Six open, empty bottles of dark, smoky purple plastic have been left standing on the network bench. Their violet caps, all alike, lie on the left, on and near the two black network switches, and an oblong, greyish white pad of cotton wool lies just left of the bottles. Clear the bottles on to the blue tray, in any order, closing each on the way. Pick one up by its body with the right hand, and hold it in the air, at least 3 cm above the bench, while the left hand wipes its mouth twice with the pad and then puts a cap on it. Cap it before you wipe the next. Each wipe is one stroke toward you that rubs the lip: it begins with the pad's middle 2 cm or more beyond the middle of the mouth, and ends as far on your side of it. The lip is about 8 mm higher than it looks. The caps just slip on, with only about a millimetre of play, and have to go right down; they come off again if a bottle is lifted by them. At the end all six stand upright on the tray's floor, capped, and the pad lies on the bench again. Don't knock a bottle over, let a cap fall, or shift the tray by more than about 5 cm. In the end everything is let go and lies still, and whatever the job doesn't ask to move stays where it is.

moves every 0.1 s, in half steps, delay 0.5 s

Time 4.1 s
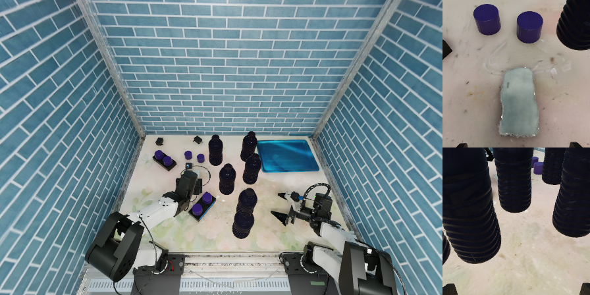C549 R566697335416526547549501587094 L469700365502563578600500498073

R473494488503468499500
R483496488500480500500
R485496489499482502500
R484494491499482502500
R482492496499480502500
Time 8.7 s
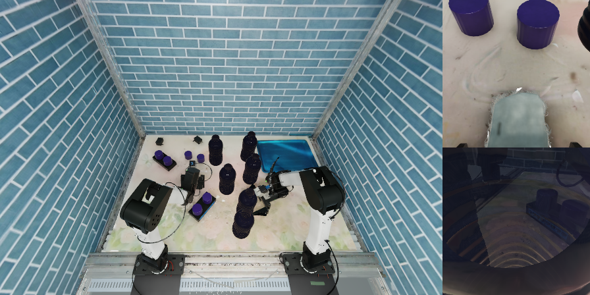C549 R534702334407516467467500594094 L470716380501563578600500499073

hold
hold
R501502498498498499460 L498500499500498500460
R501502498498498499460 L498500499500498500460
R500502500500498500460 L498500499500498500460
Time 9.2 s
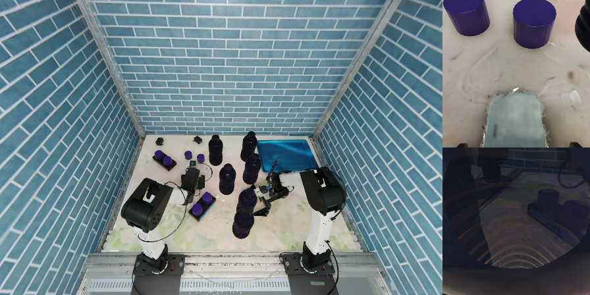C549 R534701333407516467467500594094 L470716381502563578600500498073

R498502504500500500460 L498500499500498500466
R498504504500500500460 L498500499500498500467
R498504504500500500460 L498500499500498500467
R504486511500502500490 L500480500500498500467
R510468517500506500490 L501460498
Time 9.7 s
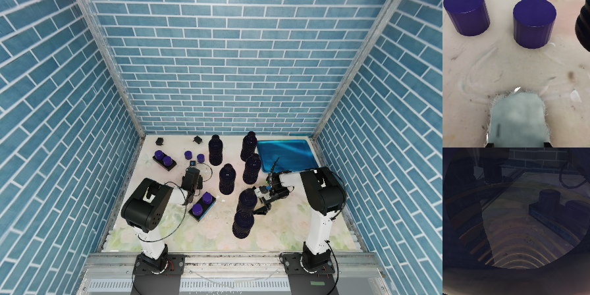C549 R534701332407515467467500594075 L470716381502563578600500498034

R520462529500512500490 L506432496
R530460535500516500490 L510408493500502500490
R536460542500520500490 L510400491
R535466544500522500490 L520410480497506501490
R534472541500522500490 L526426472492506503490
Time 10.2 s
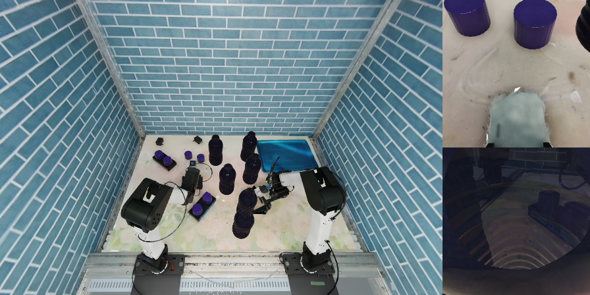C549 R534700333407515467466500594075 L470716381501563578600500498034

R534476541500522500490 L529432465491508505490
R527482532500518500490 L519450471492504503490
R527486527500518500490 L520446470492504503490
R527488527499520502490 L525442469492506503490
R534488532502522501490 L534426467495508502490
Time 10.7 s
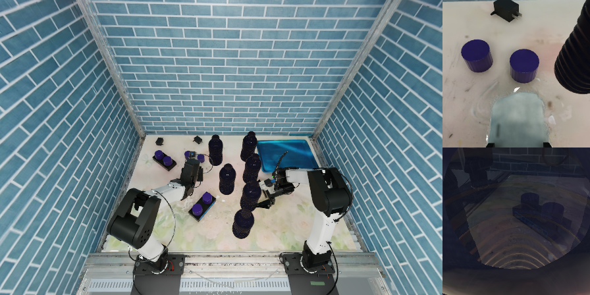C549 R539695340404516476476500597074 L473697383503559581600498497034

R526488529504518502490 L526436472497506501490
R519486522504516502490 L525438467497506503490
R514486508504514502490 L527440464494506504490
R515484505504514502490 L537430462494508504490
R513482510505512502490 L527438468497506501490
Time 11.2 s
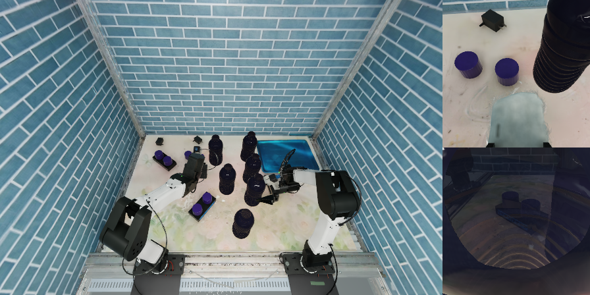C549 R544694346402517487488502599074 L479686380506561579600499493034

R507484503505510502490 L524440465497506501490
R500484489505508502490 L527444459497506503490
R496482479505508502490 L541434457496508505490
R497482488508506501490 L531444464497506503490
R492482492508504501490 L529450465497506503490
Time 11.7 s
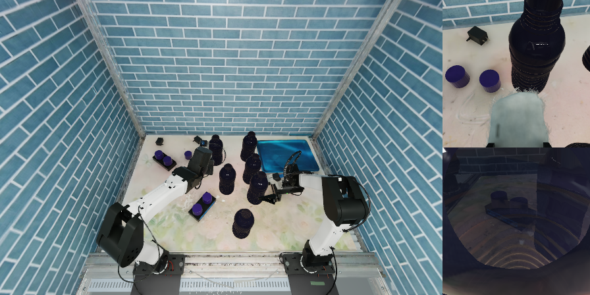C549 R547693348402517496496503600074 L488672377511560579599499487034

R485484489509502500490 L530464461493506506490
R481486478509502500490 L545458457493510506490
R486486487509502500490 L535468465493506506490
R486486496509506500490 L534474467492506508490
R484486502509508500490 L536478463491506509490
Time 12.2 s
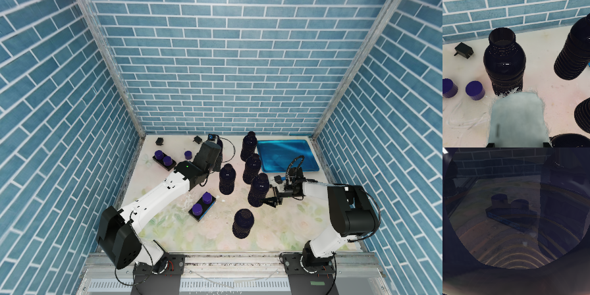C549 R548692344401516500501504600074 L497659373517559579598498481034

R483488499510508498490 L540478465494506508490
R477480512512510499490 L546476461495508507490
R474478524513514499490 L546476461494508508490
R473482527512518499490 L555476459494508508490
R475480531513520501490 L561476457494508508490
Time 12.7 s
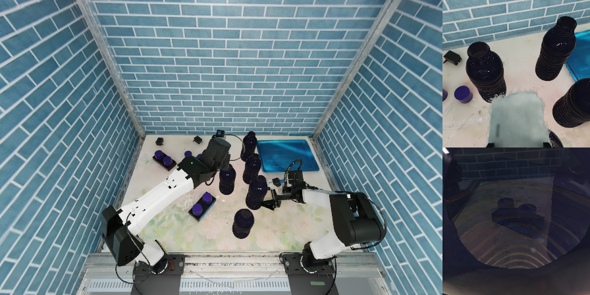C549 R544691340401515499500505600074 L506649368522559578597498475034

R478476534514520502490 L561488457492508508490
R479476532514520502490 L562496460491506509490
R482480527514520502490 L557516466493504510490
R486484522512518503490 L547530473493502510490
R491484520512516503490 L533538480493500510490
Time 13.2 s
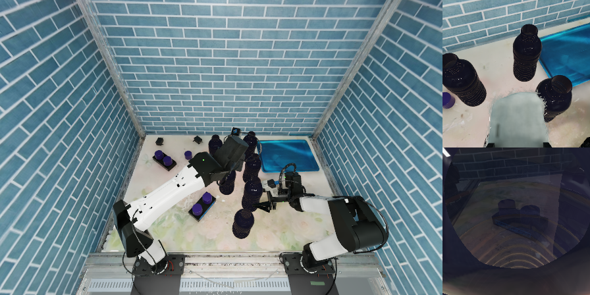C549 R539691339401517501503507600074 L520641362528559576594498467034

R496484520512514503490 L516538488496498509490
R498484519512512503490 L506532492498498505490
R500486515512510503490 L499530493
R501486513512508503490 L499534493
R501488512512506503490 L497522492
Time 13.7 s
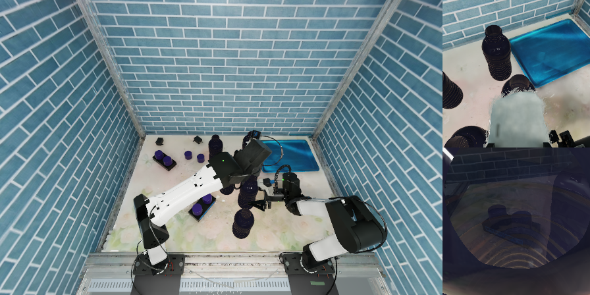C549 R535690341402517508509506599074 L535640356532561573592498462034

R501488512512506503490 L497514492
R502488510512506503490 L496512494
R500488509510504502490 L494518493
R501490507510502502490 L491516490
R500490504506502501490 L491508490
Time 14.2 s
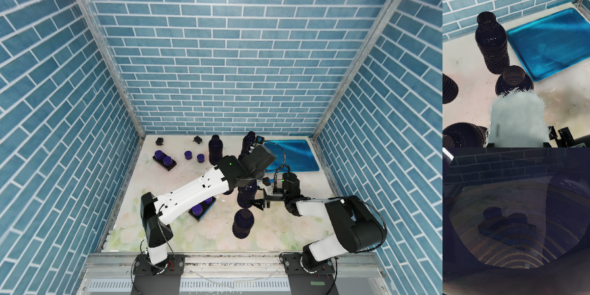C549 R534689342402517510511506599074 L538647356530563571592500462034

R501492503506500501490 L490500489
R499492502505500502490 L490498489
R500490500505498502490 L489496486
R500492500 L489498486
R500494500 L487500485
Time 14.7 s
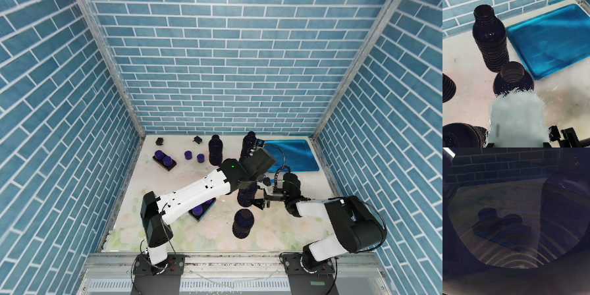C549 R534689343402517513514503599074 L539651356529563572593500462034

R498494499 L487502485
R499496497 L489502486
R498496499 L491504491
L493506495
L493508497
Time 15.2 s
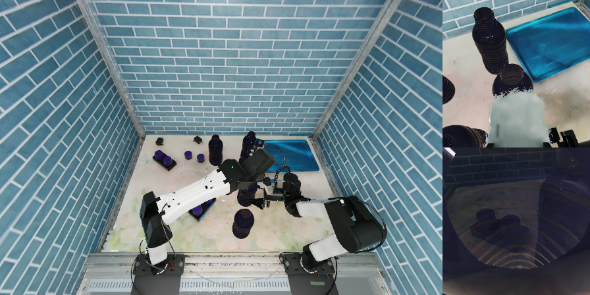C549 R535688343402516514515502599074 L539651357530562572593499463034

L493506497
L495506498
L495506498
L496506498
L498506499
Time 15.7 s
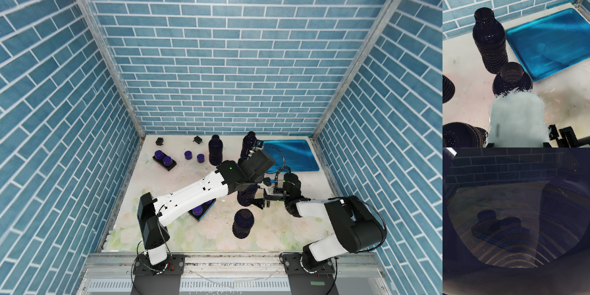C549 R534688343402515514514501599074 L538650355530562573593499462034

L498504499
L500504500
hold
hold
L500506500
L500510500
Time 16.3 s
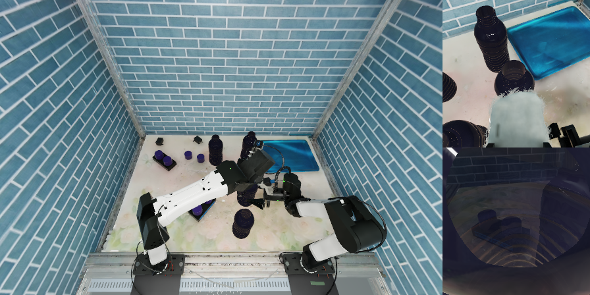C549 R534688343402516513514501599074 L537650355530562572593500462034

L500510500
L503510499
R501496503 L503508499
R501496503 L503508499
R499496502 L504508500
L504508500
L504508500
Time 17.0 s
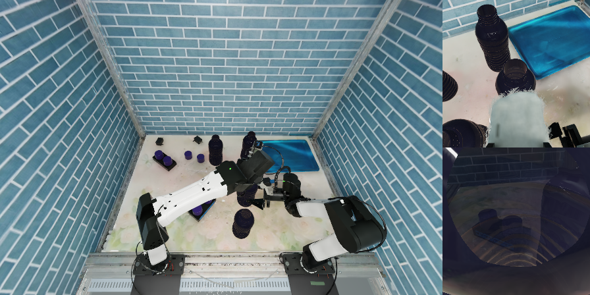C549 R534688343402516513514502599074 L537651355529562573593500463034

L504508500
L504508500
L505508498
L504508500
L504508500
L503508499
L503506499
L498506479
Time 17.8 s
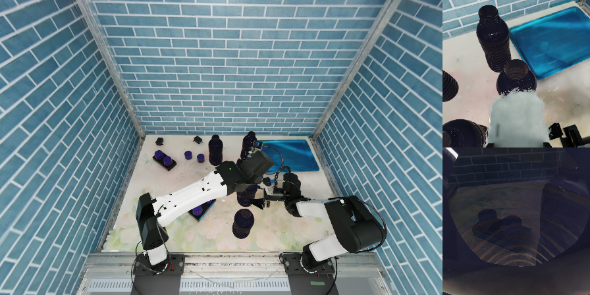C549 R534688343402516513514502599074 L537651355529562573593500463034

L494506460
L491506432
L487508411
R503498503 L484510399496500505490
R502502505 L478514396493500506490
R503504503496504498490 L472516400493498506490
R503504503496504498490 L466514408495496507490
R503504503 L468494433495494507490
L473472457495494507490
